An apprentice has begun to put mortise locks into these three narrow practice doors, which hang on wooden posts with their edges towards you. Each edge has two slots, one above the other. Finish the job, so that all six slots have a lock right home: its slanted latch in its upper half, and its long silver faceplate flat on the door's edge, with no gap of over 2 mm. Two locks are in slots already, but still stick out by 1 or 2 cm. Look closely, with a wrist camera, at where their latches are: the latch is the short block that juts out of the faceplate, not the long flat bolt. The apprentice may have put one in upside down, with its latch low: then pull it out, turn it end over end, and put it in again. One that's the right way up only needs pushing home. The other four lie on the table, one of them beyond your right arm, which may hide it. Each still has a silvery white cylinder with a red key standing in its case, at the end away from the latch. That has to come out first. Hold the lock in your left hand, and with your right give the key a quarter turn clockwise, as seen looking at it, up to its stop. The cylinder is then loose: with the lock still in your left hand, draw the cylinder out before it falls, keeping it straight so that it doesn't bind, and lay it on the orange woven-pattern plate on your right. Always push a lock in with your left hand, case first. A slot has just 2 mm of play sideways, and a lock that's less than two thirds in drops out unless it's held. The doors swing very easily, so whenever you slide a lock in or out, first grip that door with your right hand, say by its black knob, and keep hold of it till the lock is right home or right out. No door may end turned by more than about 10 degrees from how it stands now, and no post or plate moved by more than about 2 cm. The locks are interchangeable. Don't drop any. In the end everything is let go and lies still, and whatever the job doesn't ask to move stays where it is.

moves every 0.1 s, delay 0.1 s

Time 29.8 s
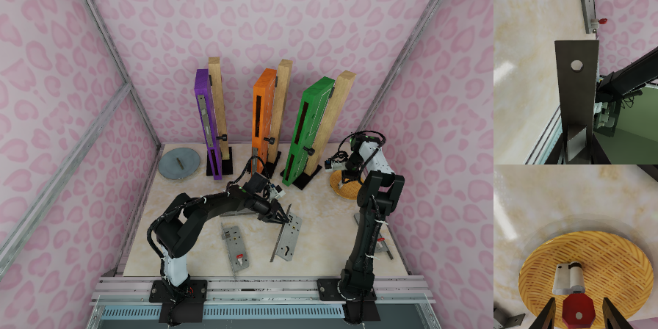C551 R619707395501600502523498597043 L540687331584543466540410484020

R499503497
R499504497
R496497493496500502500 L496495506506497503490
R494490489495500503500 L491491512512495505490
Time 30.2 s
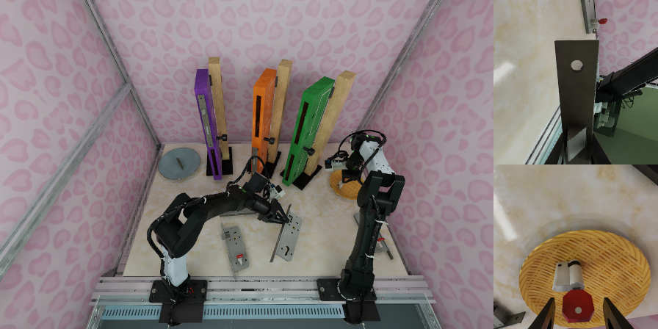C551 R619706395501600502523498597043 L540687331584543466540410484020

R494476500503502506500 L482471523524490505490
R494467511511504508500 L476450532535488504490
R493452501518510516500 L470431541542486503490
R492437488523516522500 L468424548545485502490
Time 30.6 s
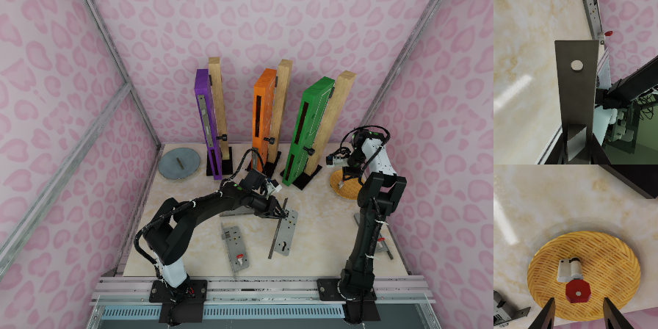C551 R617699395496600506525495597043 L535680336583553482547417470020

R486431477523520528500 L468426549544484504490
R478432479523521531500 L467432548542483505490
R465442485520519534500 L468433549541483506490
R457451488516517536500 L469429551542483506490
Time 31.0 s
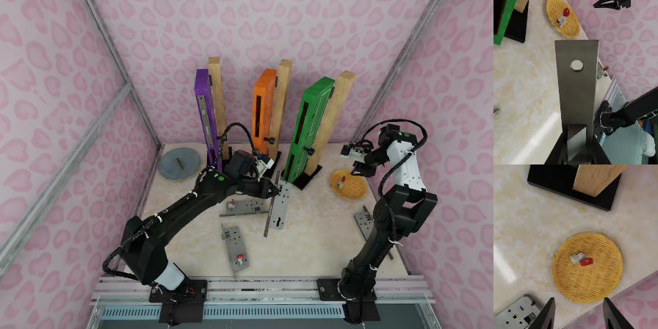C551 R614675385477593530547483587043 L527657348583554515553435446020

R452452494512516539500 L471420554544482505490
R450448497510515540500 L473411556546482503490
R445444505509513543524 L477404558548482503490
R439443511508510545524 L481400561550482502490
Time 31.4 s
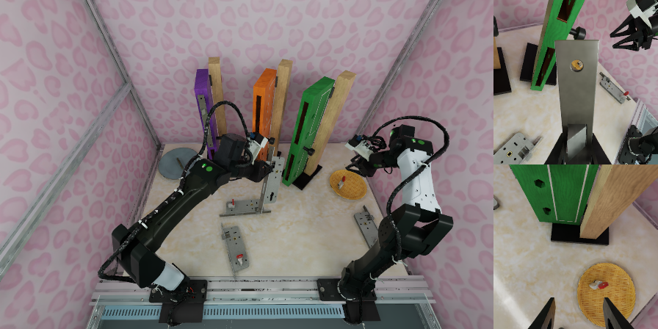C551 R601657380456576547566492575049 L521637361577549542563459434020

R435459519506505541513 L493413563548483503490
R433476525504501537500 L505431565544484504490
R448495525501499527500 L513457555532487503490
R464505524500499518500 L516471543523490501490
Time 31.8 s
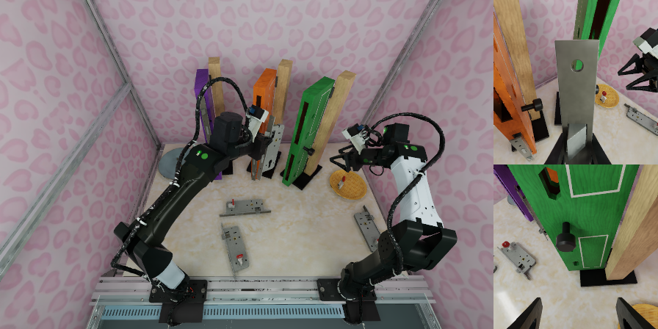C551 R582646381436555553570514570067 L520617375571534562569487429020

R479504520502499510500 L511472528518492498490
R485505515502498507500 L509464517518494495490
R490505511502498504500 L504458513518494494490
R493505509502498503500 L500456512518493493490
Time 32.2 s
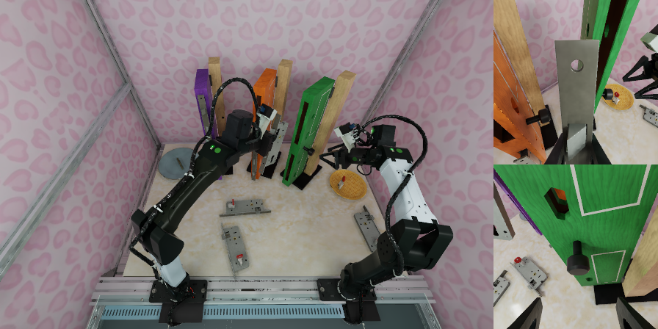C551 R575647384431550552569522569067 L524622381568536564570493429020

R495505508502498503500 L498457514517493493490
R496505508502497502500 L498461514516493493490
R496505508502497502500 L498462514516493493490
R496505508502497502500 L498463514516493493490
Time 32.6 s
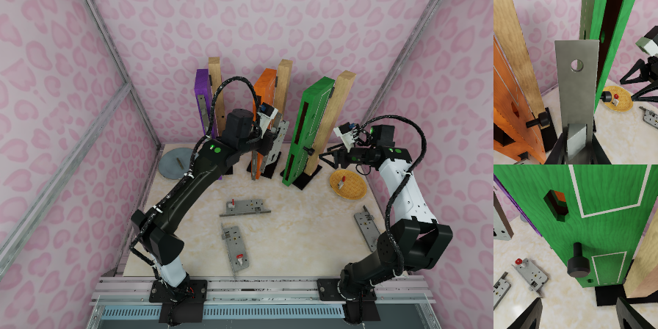C551 R574646385431549553569523569067 L524620381568535564570494429020

R496505508502498502500 L499464513515493493490
R497507506 L499466511513494493490
R499506504 L500470509511496493490
R500503503 L500477506509498494490
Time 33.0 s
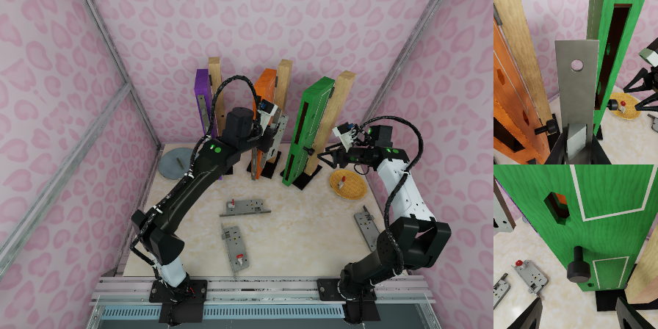C551 R573647386429547552567523571067 L524616383565529570573498432020

L501484505507499495490
L501490503504500497490
L501495501502500498490
hold
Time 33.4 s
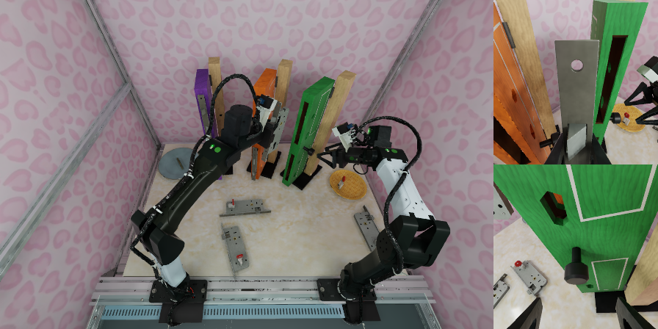C551 R573648387429547552567523571067 L524611384565522572574500433020

hold
L501503500
L501503500
L500503500
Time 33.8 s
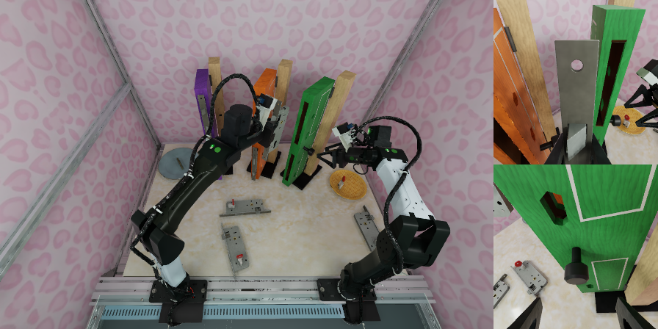C551 R573648387429547552567523571067 L524610384565521573574500433020

R496502507502501499500 L504502497500499500490
R492503514504503499500 L507500494501497500490
R488507517503503499500 L516500486
R487511518502503499500 L523500480500499500490
R489510517502503499500 L521501482
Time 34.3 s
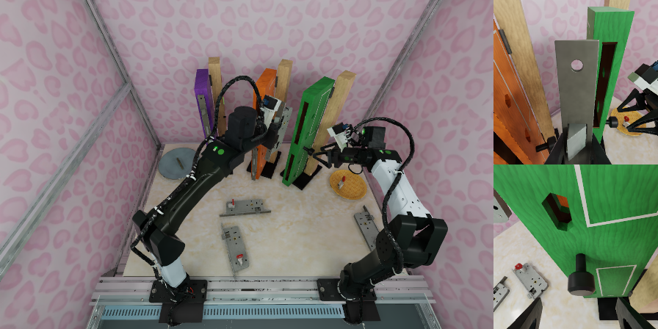C551 R569649388427545552566523572067 L528610382565520573575501434020

R489511516501503499500 L515501488499500500490
R493508513501503498500 L507500496
R495506510501502498500 L502499501500498500490
R500504507501503498500 L500498502
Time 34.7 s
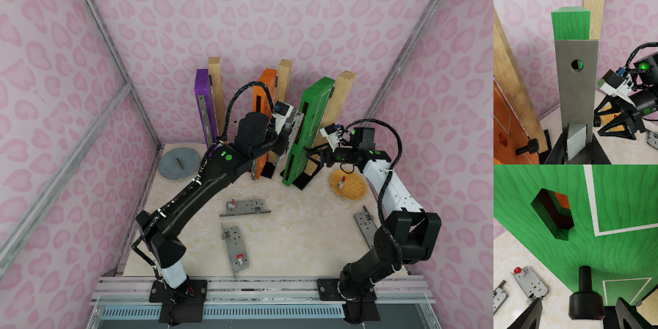C551 R564652391426545551565524572067 L534610377567520571573502431020

R503503506501503498500 L500496500
R504503505501503498500 L499494499
R504502505501503497500 L499494499
R504502505501503497460 L499494499
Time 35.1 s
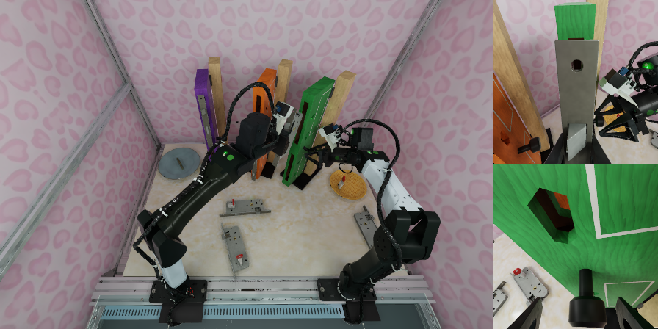C551 R563653391426545551565524572067 L534611377566521573574502433020

R504502505501503497460 L499494499
R503501504501502498460 L499494499
R500500500500500500470 L499494499
R500500500500500500471 L500496499
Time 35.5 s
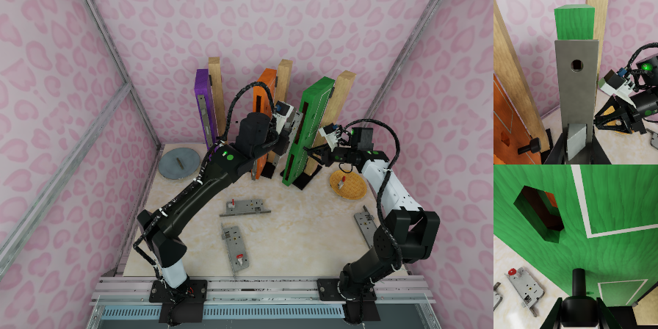C551 R564653393428546553567523571030 L534610377566520573574502433020

R500500500500500500471
L500502500
L500503500
L500503500
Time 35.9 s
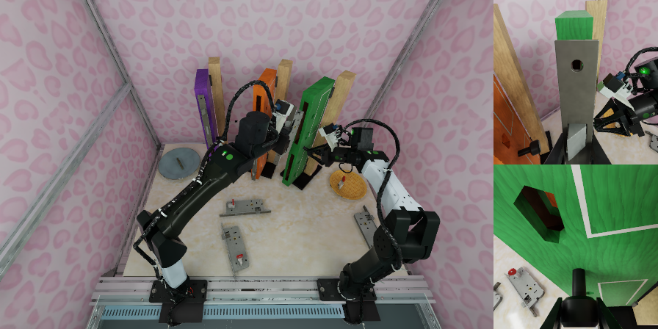C551 R564653393428546553567523571030 L534609377566519573574501433020

L500503500
L500503500
L500503500
L500503500
L500503500
L499502502
L499502504
L498502505
L498502506
L498500505
L498498503
L497497502
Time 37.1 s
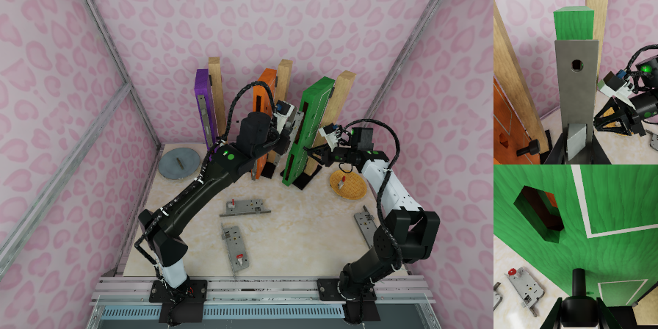C551 R564653393428546553567523571030 L535610378566520573574501433020

L497496501
L497497501
L497497501
L498498501
L498500501
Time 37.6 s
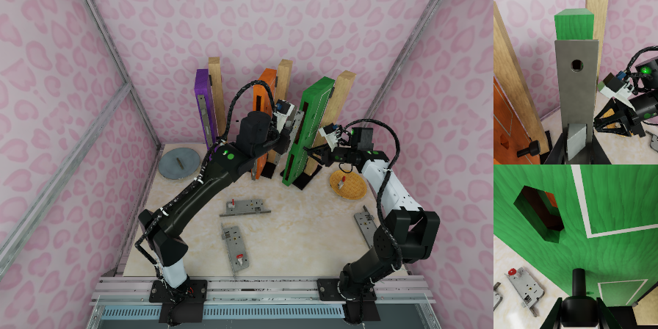C551 R564653393428546553567523571030 L535609378566520573574501433020

hold
hold
hold
hold
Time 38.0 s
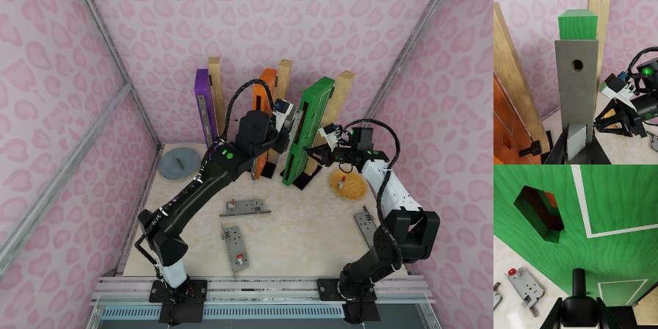C551 R564653393428546553567523571030 L534609378566520573574501433020

L503501502
L505501504
L505500505
L506500506
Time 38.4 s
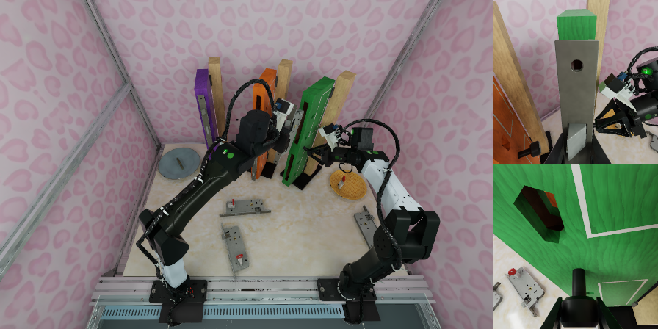C551 R564653393428546553567523571030 L535609378566520573574501433020

L506500506
L505499505
L505499505
L505499505
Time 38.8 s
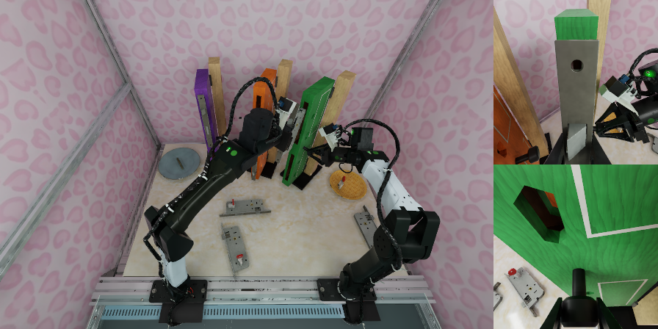C551 R564653393428546553567523571030 L537609380566520572574501433020

L505498506
L506498506
L504496505
L503494504
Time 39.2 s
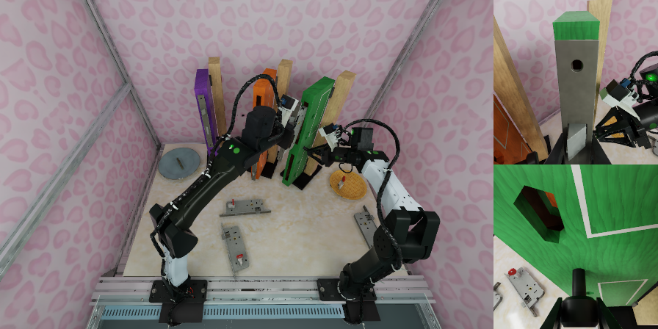C551 R564653393428546553567523571030 L539608382566520572574501432020

L502493503
L501495501
L501496501
L502496502
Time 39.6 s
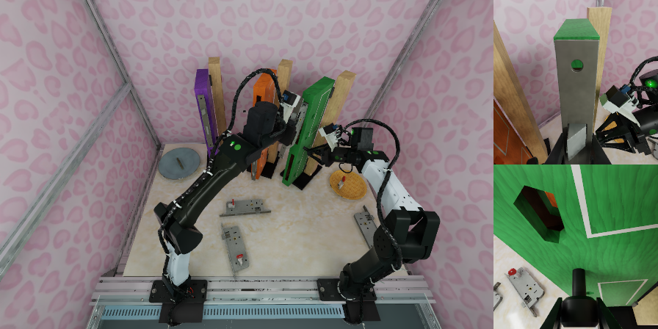C551 R564653393428546553567523571030 L539606383566519573574501432020

L503493503
L502493502500500499490
L501490502502500497490
L501487501503500496490
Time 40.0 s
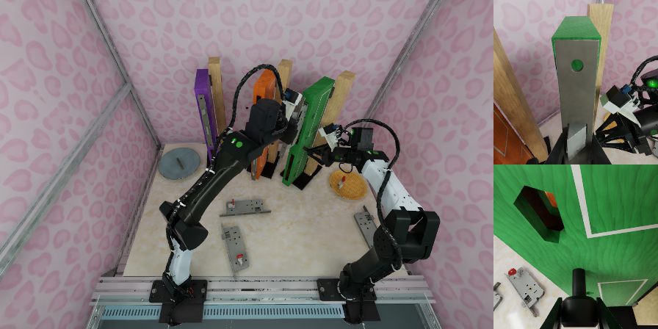C551 R564653393428546553567523571030 L540606384566522572574501432020

L502485502504500496490
L504483504505500495490
L504481505506500494490
L503479504506500494490
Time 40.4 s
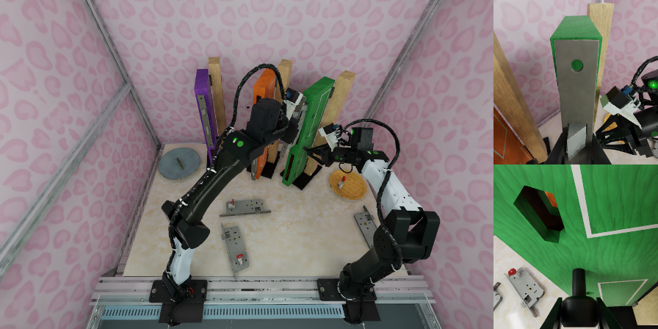C551 R564653393428546553567523571030 L541606385566522572574501432020

L504479504507500493490
L505479505508500493490
L503478504508500493490
L505480505508500492490
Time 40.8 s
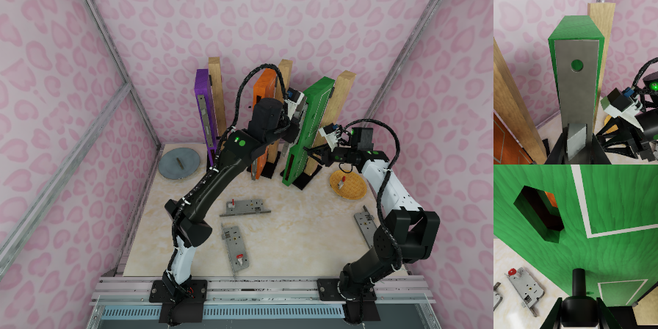C551 R564653393428546553567523571030 L542607386566521572574501432020

L505482506508500492490
L506484506508500492490
L505484506508500492490
L505485506508500492490
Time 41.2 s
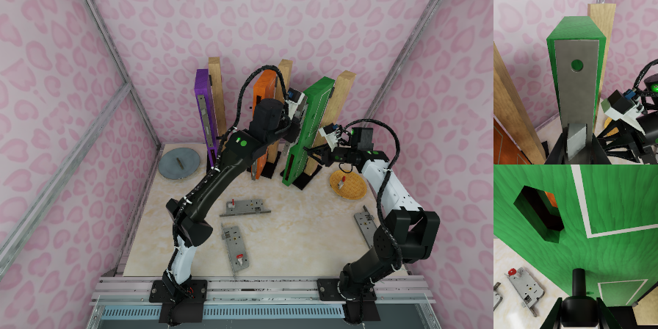C551 R564653393428546553567523571030 L543607387566520572574501432020

L505487505508500492490
L504489505508500492490
L503491504508500493490
L500489500506500494490
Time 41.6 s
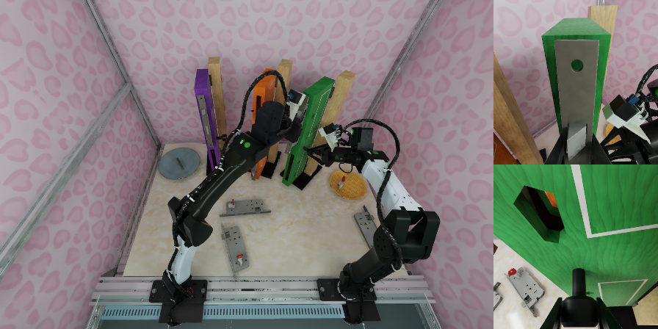C551 R564653393428546553567523571030 L546609390567515573574501432020

L498488498506500494490
L497490497506500495490
L498492498506500495490
L497494498506500495490
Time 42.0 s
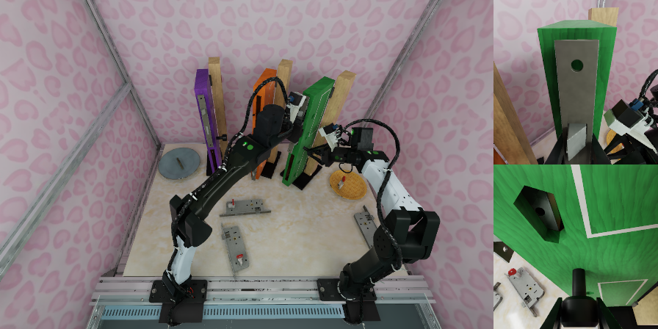C551 R564653393428546553567523571030 L547610392567510573574500432020

L497494497505500496490
L497495497505500496490
L498497498505500495490
L498498499506500495490
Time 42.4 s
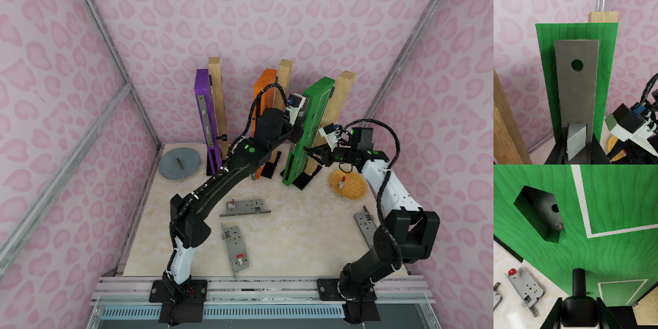C551 R564653393428546553567523571030 L548610393568505573573500432020

L499499500506500495490
L499499500504500496490
L499498499503500497490
L499498499503500498490
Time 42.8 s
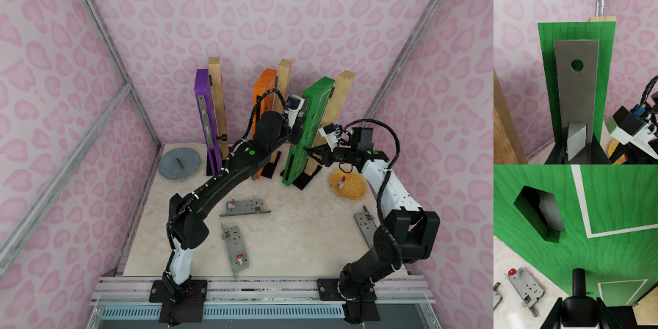C551 R564653393428546553567523571030 L548610393568501573573500432020

L499499499502500498490
L499510499
L499521499500500500490
L499533499498500502490
L499544499496500504490
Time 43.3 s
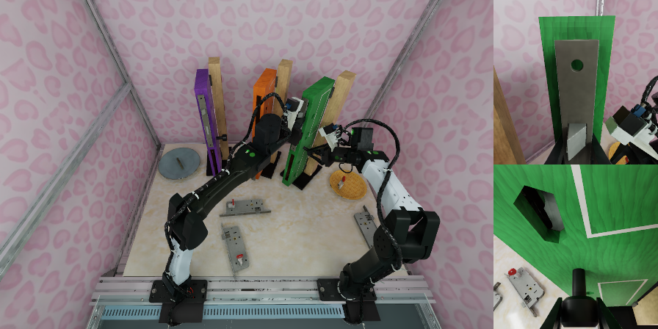C551 R564653393428546553567523571030 L548611393568497573573500432020

L499543499494500505517
L501542501493500507517
L502542503491500508515
L503545503490500510500
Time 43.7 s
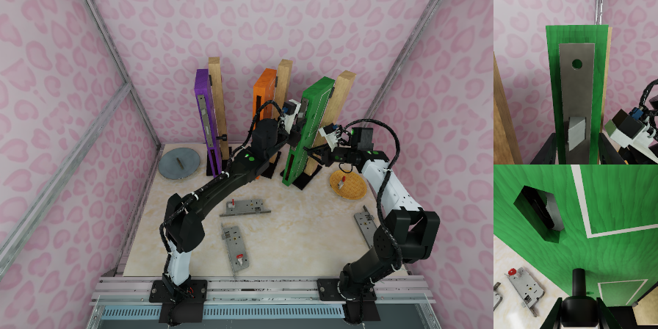C551 R564653393428546553567523571030 L547610392568490573573500432035

L503548503489500511500
L503550503488500511500
L499547499487500513500
L494538494487500513500
